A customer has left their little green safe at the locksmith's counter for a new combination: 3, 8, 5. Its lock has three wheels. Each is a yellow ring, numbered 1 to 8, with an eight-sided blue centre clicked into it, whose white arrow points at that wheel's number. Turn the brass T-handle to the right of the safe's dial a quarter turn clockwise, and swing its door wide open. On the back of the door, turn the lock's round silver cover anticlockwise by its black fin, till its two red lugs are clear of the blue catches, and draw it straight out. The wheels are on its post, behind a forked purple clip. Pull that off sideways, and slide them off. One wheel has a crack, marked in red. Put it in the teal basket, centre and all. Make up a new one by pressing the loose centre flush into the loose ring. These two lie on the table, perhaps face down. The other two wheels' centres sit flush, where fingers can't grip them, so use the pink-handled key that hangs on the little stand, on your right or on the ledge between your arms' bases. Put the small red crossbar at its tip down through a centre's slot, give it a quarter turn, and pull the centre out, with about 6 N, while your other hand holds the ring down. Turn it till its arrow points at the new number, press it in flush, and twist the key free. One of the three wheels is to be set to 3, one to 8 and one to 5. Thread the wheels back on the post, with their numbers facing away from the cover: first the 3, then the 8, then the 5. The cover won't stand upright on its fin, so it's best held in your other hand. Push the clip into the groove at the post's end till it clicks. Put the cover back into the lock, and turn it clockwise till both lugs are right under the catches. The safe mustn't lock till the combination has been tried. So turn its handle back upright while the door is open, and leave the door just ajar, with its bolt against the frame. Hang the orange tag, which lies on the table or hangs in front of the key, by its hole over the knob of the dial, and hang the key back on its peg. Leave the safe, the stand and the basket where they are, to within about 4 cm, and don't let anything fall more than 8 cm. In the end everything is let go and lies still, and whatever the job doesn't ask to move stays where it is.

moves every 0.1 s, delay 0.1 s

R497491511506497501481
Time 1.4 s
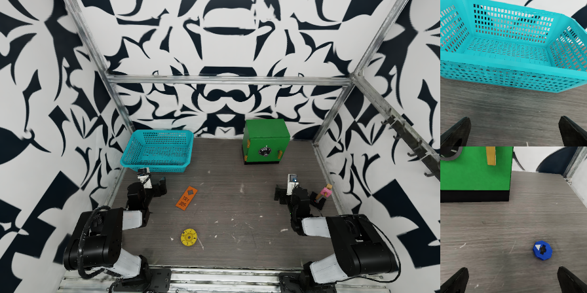C549 R588702360511546588599487494094 L427695365500539592599486506094

R494482522512495503481
R491473532518493504472
R490463539522492505481
R489455543526491505478
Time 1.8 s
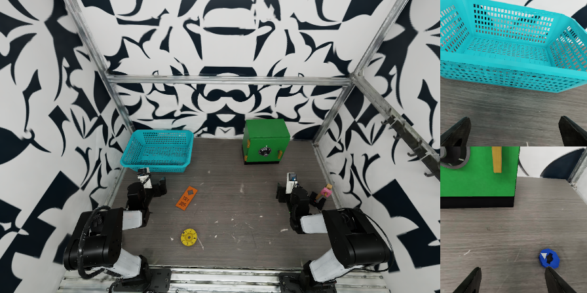C549 R586700366506538592600491498058 L427695365500539592599486506094

R489452543527490505487
R488453541527490505493
R488454539527490505500
R491462527521493504500
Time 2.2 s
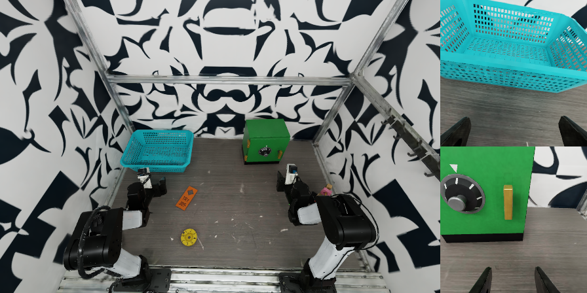C549 R583691379496517598600496505046 L427695365500539592599486506094

R495472515514495502500
R499481505509498502500
R501487504506499501500
R502490503504500501500
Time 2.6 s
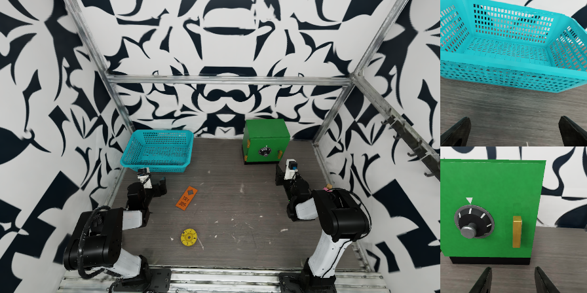C549 R581686382492507599600496508046 L427695365500539592599486506094

R502493503
R502494503
R502495503
R502494503
R502495503
R502495503
R502495503
R502495503
R502495503
R502495503
R502495503
R502495503
R502496503
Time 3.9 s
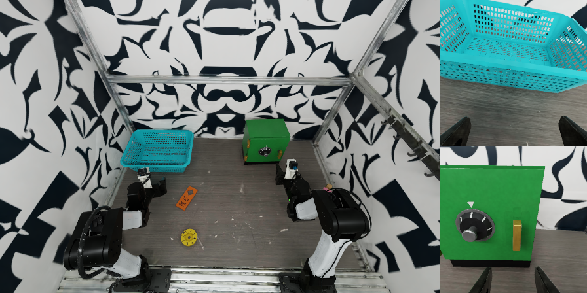C549 R581685382492506599600496508046 L427695365500539592599486506094

R501497502
R501497502
R501497502
R501497502
R501497502
R501497502
R501497502
R501498502
hold
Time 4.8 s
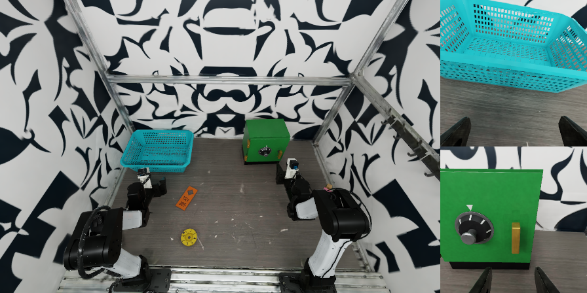C549 R582684383492505600600496508046 L427695365500539592599486506094

hold
hold
hold
R499502510501500500500
R499502520
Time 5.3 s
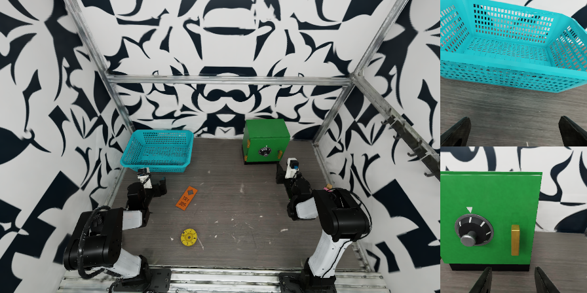C549 R582684383492504600600496508046 L427695365500539592599486506094

R498503526502500500500
R498502524502501500500
R499504516
R499504512
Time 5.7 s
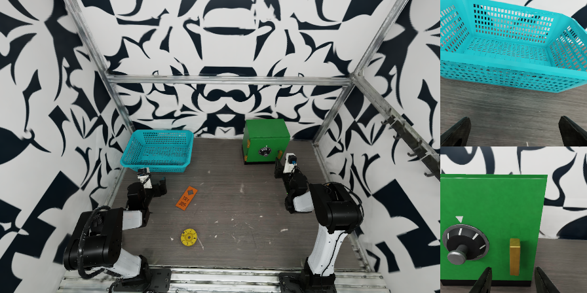C549 R582684392492501600600496508046 L427695365500539592599486506094

R498503511
R497504511
R497507508
R498509506497500500500
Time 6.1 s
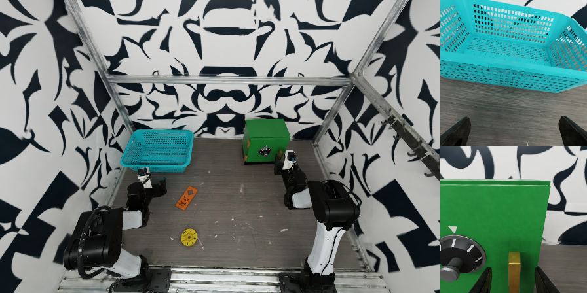C549 R582682395492498600600496508046 L427695365500539592599486506094

R498510507497500500500
R498510508497500500500
R497509509496500500500
R497509505496500500500
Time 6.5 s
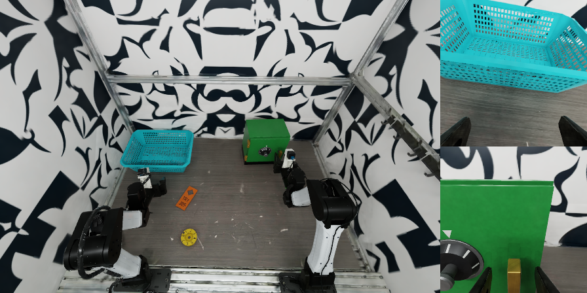C549 R581682398492498600600496508046 L427695365500539592599486506094

R497509503496500500500
R498510500496500500500
R498511500496500500500
R498510500496500500500
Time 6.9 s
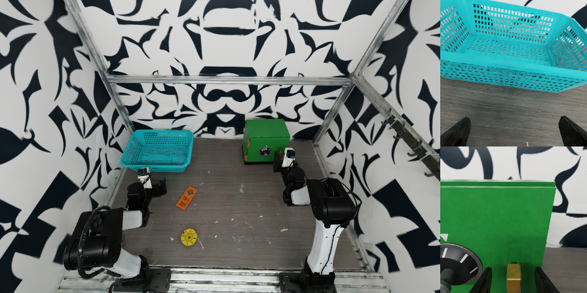C549 R581682398492498600600497508046 L427695365500539592599486506094

R497510500496500500500
R497509500496500500500
R498509500497500500500
R498508500497500500500
R498508500497500500500
R497507500497500499500
R498507500
R498507500
R498507500497500499500
R498507500497500499500
R498507500
R498507500
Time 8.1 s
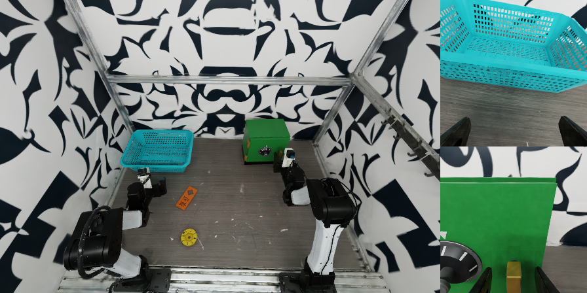C549 R581683398492500600600497508046 L427695365500539592599486506094

R499505500
R500503500
R500502500
hold
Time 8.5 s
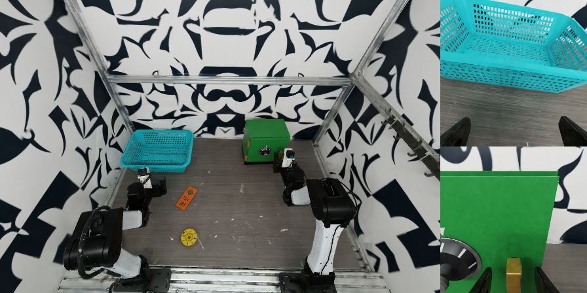C549 R581684398492501600600497508046 L427695365500539592599486506094

hold
hold
R500501500500501500464
R500501500500501500464
R500501500500500500481
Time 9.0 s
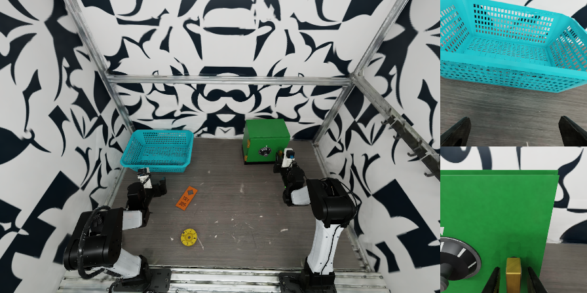C549 R581684398492501600600497508012 L427695365500539592599486506094

hold
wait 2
R500501500498500516500
R501501500497500532500
R501502500496500546500
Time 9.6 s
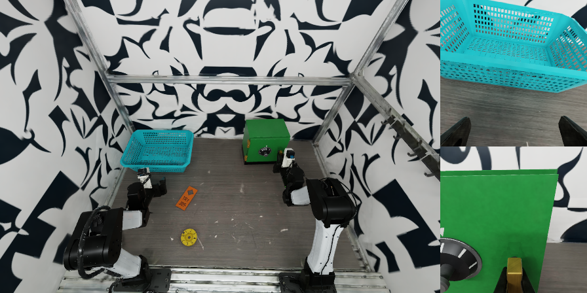C549 R581684398492501600600506507012 L427695365500539592599486506094

R501502500495500553500
R500502500495500557500
R501503500494500558500
R501503500494500559500
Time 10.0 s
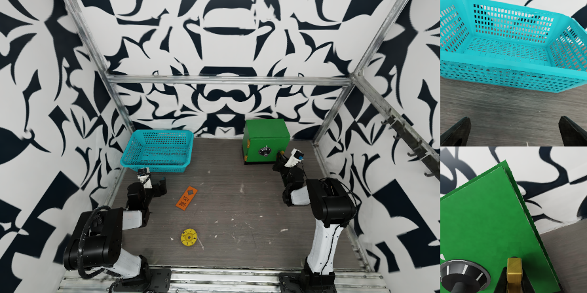C549 R581685398493501600585553505012 L427695365500539592599486506094

R501503500494500560500
R500504500494499560500
R499504500494499560500
R499504500494499560500
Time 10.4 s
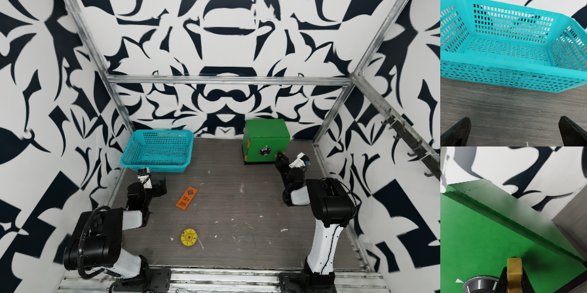C549 R580685398493501600544590502012 L427695365500539592599486506094

R499505500494499560500
R500505500495500544500
R500505500496500528500
R500504499498500510500
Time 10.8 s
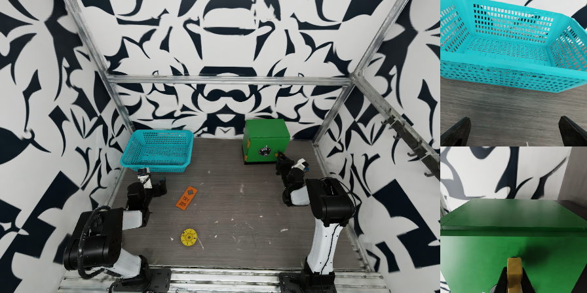C549 R579684398493500600502600500012 L427695365500539592599486506094

R501504498499501500500
R500504493499504499500
R501504488499508499500
R500504481498513499500
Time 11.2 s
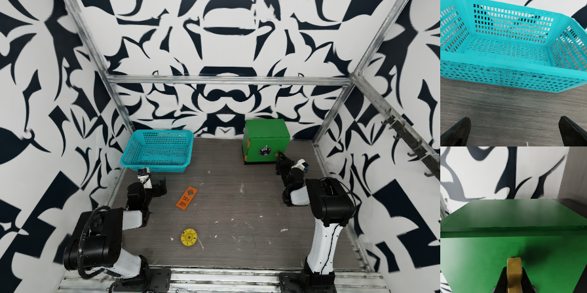C549 R579684398496500600503600500012 L427695365500539592599486506094

R499504475498516500500
R496504469497520500500
R495504465496524500500
R492504461496525500500
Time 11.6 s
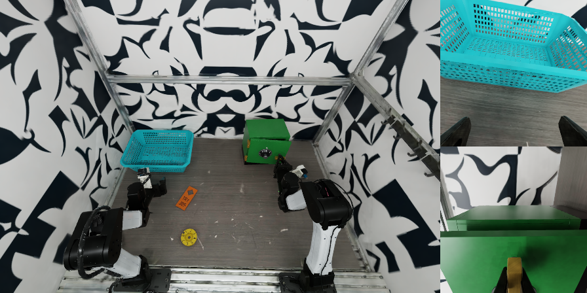C549 R578684391515500599503600500012 L427695365500539592599486506094

R489504460495524500500
R484504459495519500500
R480504458495515501500
R475504459494506501500
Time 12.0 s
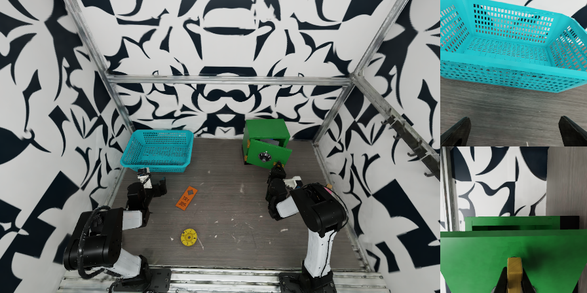C549 R574684380538502593502600497012 L427695365500539592599486506094

R472503462494499500500
R469503466495493500500
R467503470496490500500
R465502474496488500500
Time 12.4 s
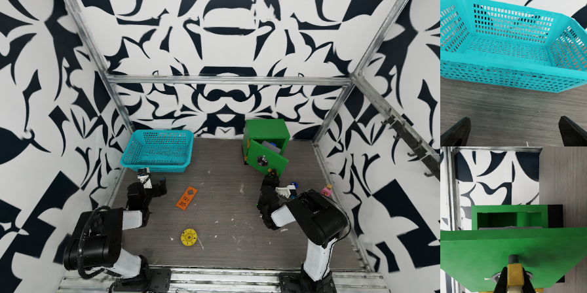C549 R565684370538505593502600494013 L427695365500539592599486506094

R464502476497487500500
R472502483497489501500
R482502489498491501500
R490502494498493501500
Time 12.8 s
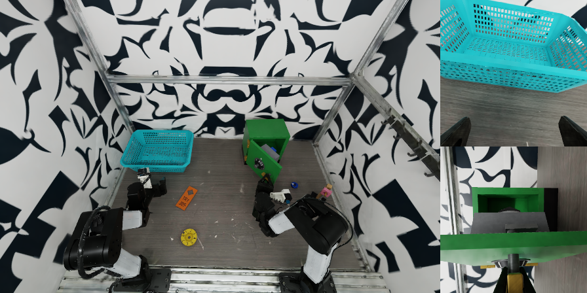C549 R558684365532506595503600493013 L427695365500539592599486506094

R492502495498494501500
R492502495498494501500
R492502495498494501500
R492502495498494501500
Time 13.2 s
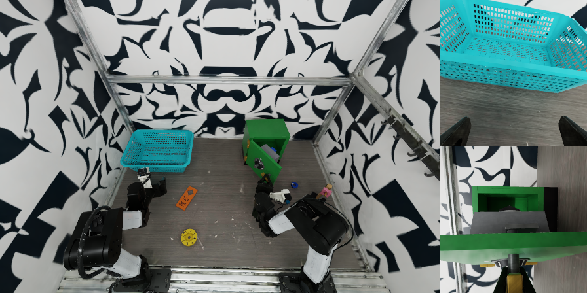C549 R558684365532506595503600493013 L427695365500539592599486506094

R492502495498494501500
R493502495499494501500
R493502496499495501500
R493502496499495501500
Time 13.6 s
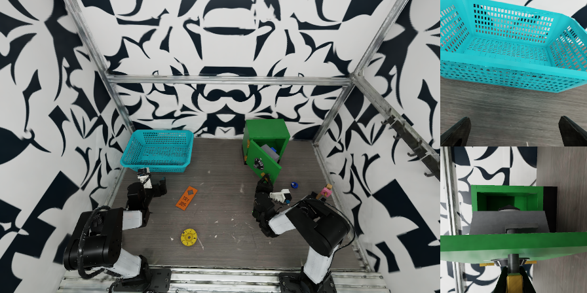C549 R558684365531507595503600492013 L427695365500539592599486506094

R493502496499495501500
R493502496499495501500
R493502496499495501500
R493502496499495501500
R493502496499495501500
R494502496499496501500
R496502497
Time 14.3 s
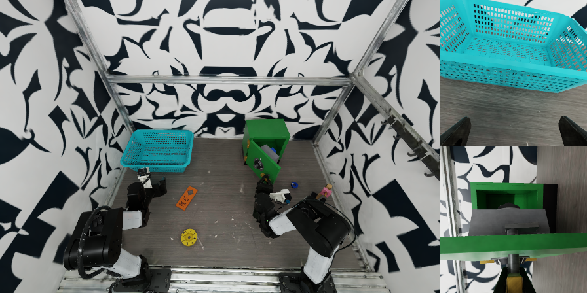C549 R556684364528507596503600492013 L427695365500539592599486506094

R498502498
R498502498
R498502498
R498502499
R498502499
R498502499
R499502499
R499502499
R499502499
R498502499500499501524 L500487483
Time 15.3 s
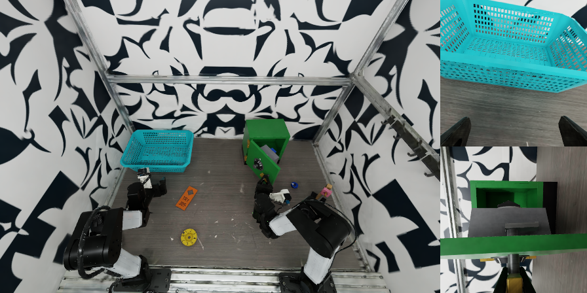C549 R556684364528507596503600492013 L427695365500539592599486506094

R499502499500499501524 L501475467
R499500487495499498514 L502465453
R502497476492501495500 L504465450
R505493470490499491500 L516482452491508502488
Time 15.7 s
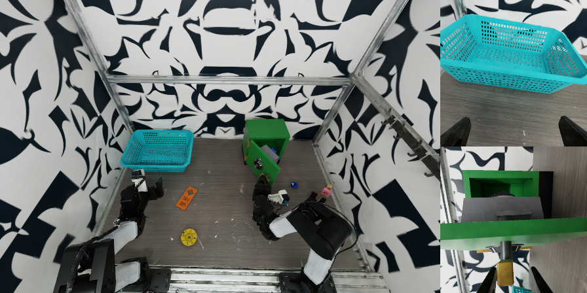C549 R552686360519512597503599487036 L427680354498530595599487506094

R512493472490498487500 L527498454483515503488
R525497479492494476483 L543510459475525507472
R531499484495488468483 L555509464473532510478
R533495489499482462480 L564504466473537512472
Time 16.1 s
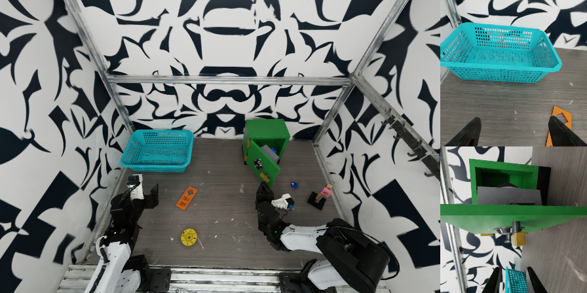C549 R554683350510517598516597481020 L435673343511540591599494491062

R531488493502478460488 L566504464474538513483
R525482496505474460487 L563504462474537513490
R521482497505472459494 L561503462475537514500
R517488498505470458500 L539505471481525510500
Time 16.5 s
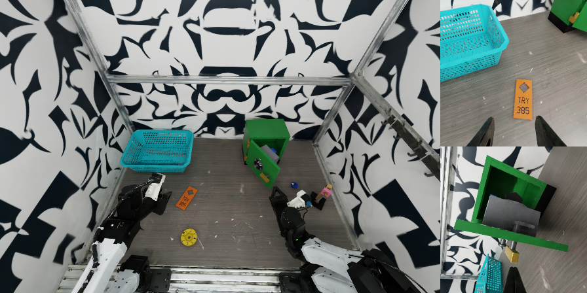C549 R566678347494514599548587490000 L456671334536561570589501454045

R513493499505469457500 L519506479488514506500
R509499502507469457500 L502508486492505503500
R505498505511468458500 L501502491497503501500
R504489509517467460500 L502498495
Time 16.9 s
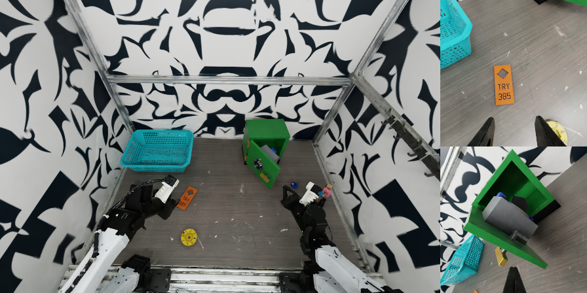C549 R574679346475519595576565507000 L461674329540571558583500444045

R504478513523467462500 L502496498
R505471516528467463500 L502496498
R507470517530467462500 L502496498
R510471517531468462500 L502496498
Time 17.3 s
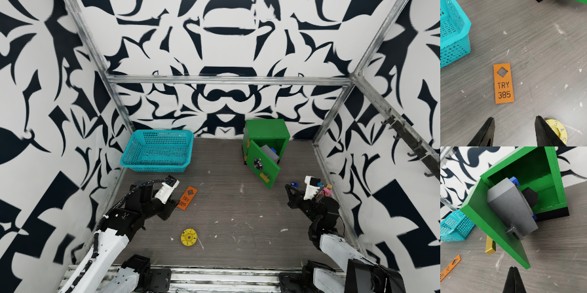C549 R577678350451519585584539539000 L461674329540571558583500444045

R512475516530469462500 L502496498
R509485510522479472500 L502496498
R506494504514488482500 L502496499
R504501500508495489500 L502496499
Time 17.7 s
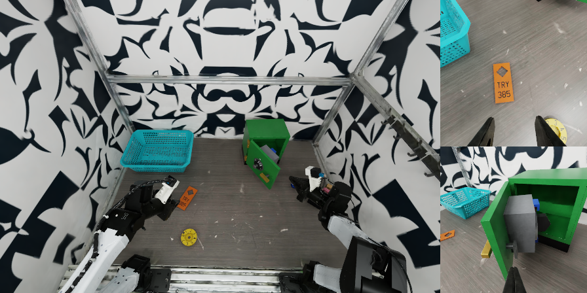C549 R579672354435517574576506565000 L461674329540571558582500443045

R507500503506499493500 L502496499
R510498506505501494500 L502496499
R511497507505503495500 L502496499
R512497508505503495500 L502496499
